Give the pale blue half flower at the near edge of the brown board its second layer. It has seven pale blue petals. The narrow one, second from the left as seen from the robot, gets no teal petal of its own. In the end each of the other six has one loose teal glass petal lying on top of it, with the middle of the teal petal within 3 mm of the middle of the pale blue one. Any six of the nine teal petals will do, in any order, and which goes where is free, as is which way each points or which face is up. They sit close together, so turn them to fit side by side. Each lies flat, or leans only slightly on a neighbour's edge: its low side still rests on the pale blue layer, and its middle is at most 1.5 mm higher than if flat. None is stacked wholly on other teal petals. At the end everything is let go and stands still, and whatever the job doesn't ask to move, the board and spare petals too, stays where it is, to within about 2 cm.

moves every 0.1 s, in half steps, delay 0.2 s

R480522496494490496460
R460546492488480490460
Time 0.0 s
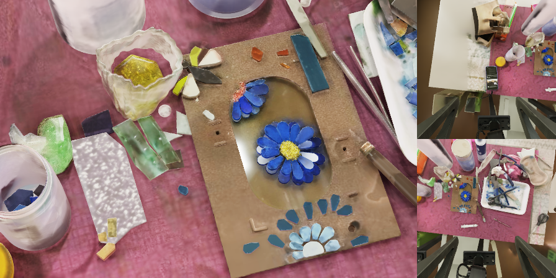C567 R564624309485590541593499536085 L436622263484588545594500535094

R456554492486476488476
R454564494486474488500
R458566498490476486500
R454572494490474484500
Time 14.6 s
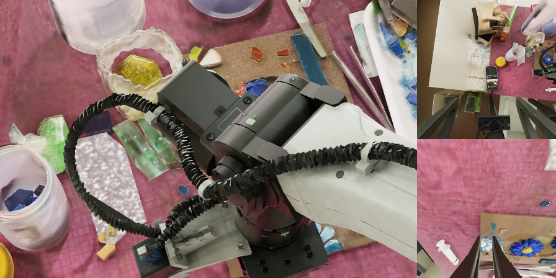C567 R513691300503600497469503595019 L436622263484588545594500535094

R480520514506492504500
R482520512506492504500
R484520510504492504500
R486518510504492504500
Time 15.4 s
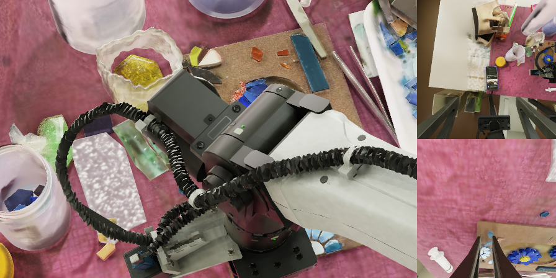C567 R512694300502600498465502594019 L436622263484588545594500535094

R488510510504496504500
R488508510504496504500
R490506510
R494504506
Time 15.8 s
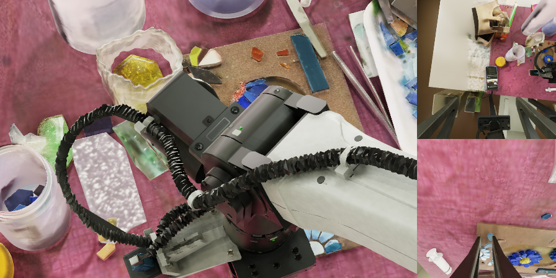C567 R511694301501600499464501593019 L436622263484588545594500535094

R496502504
hold
hold
hold
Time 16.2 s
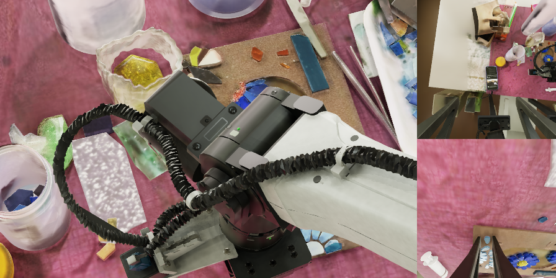C567 R510695302501600500463500593019 L436622263484588545594500535094

hold
R500500500500500500489
R500500500500500500489
R500500500500500500494
hold
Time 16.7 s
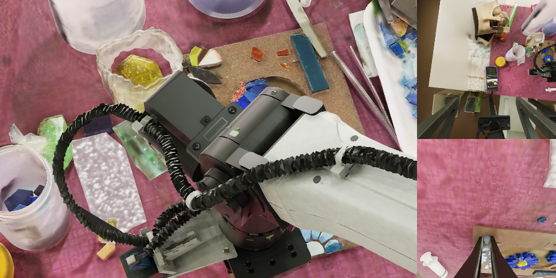C567 R510695302500600500463500593009 L436622263484588545594500535094

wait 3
R500478500
R500458500
R512442500502512498500
R524430498502526500500
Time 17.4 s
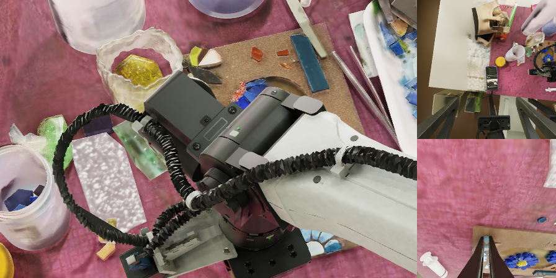C567 R510695302501600500463501593009 L436622263484588545594500535094

R550438494502538500500
R570442496504546502500
R578460494502550500500
R576476494500552498500
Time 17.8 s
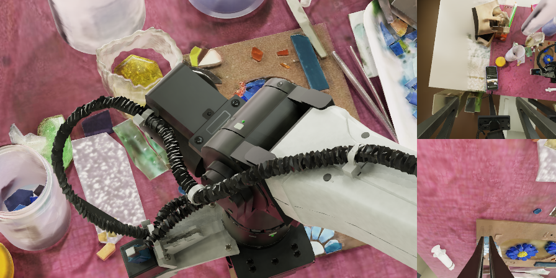C567 R513689301500600500472500596009 L436622263484588545594500535094

R550482494500540498500
R528494494502540500500
R510498498504540502500
R506498500506536502500
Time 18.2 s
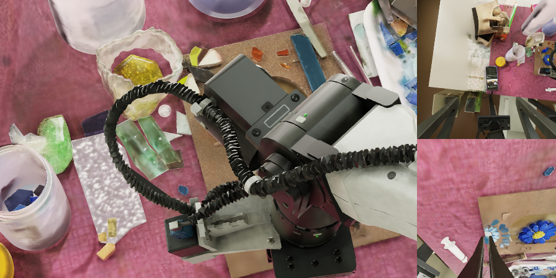C567 R522690300502600498490502599009 L436622263484588545594500535094

R500500506508524504500
R498502508508512504500
R498504508506504504500
R498504508506502504500
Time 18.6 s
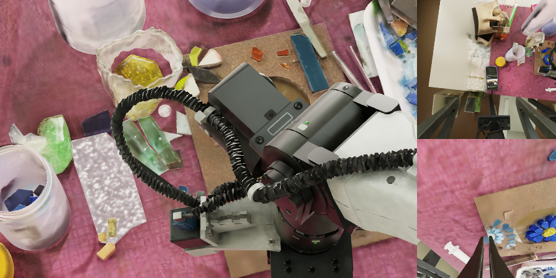C567 R522692300502600498500502600009 L436622263484588545594500535094

R498506506504500502500
R500508502504498500500
R500508502
R502510500502496500500
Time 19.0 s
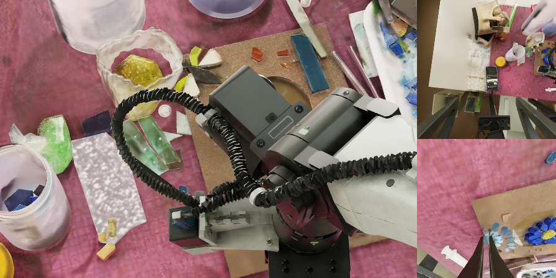C567 R521693300501600500500500600009 L436622263484588545594500535094

R502510500
R504506500
R504504500
R504504500
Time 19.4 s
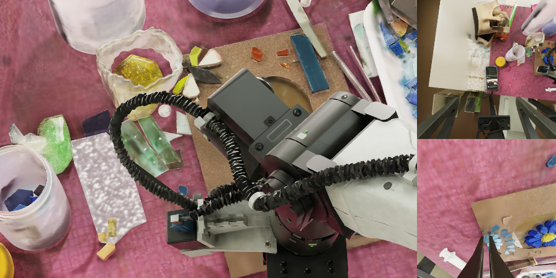C567 R521693300500600500499500600009 L436622263484588545594500535094

R504504500
R504502500
hold
hold
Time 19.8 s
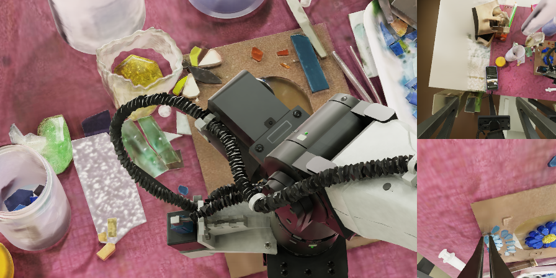C567 R521694300500600500498500600009 L436622263484588545594500535094

hold
hold
R504500502
hold
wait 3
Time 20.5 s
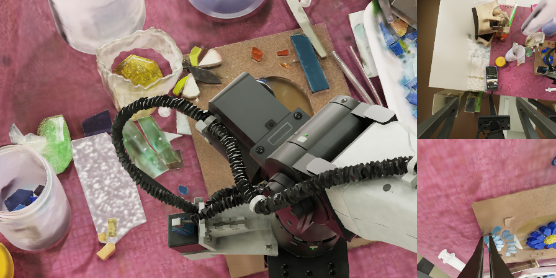C567 R521694300500600500498500600009 L436622263484588545594500535094

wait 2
R500500502500500500514
R500500500500500500514
R500500500500500500510
hold
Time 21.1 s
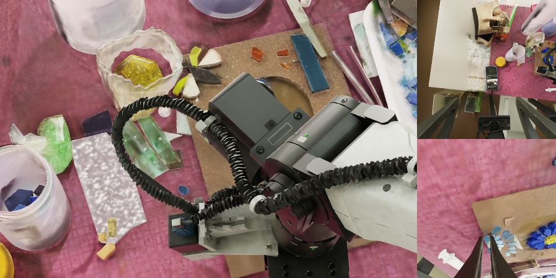C567 R521694300500600500498500600021 L436622263484588545594500535094

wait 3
R498478500
R498458500
R492444508500516500493
R486430516502532500493
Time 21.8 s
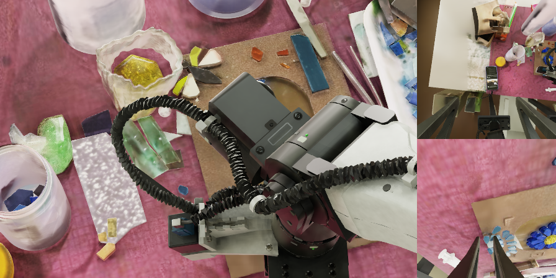C567 R521693300501600499498501600021 L436622263484588545594500535094

R478444522502548502500
R480464520500556500500
R488496508496544496500
R492518502494530494500
